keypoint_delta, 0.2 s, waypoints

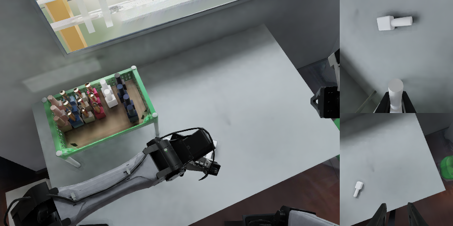R 366 558 270, -4 88 48, 100 2 4, 32. L 33 746 197, 15 91 39, -34 42 -84, 17. Camera 878, 0 92 39, 100 0 0

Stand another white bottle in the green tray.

R500500500495500500504500500 L479467480531471552508478525
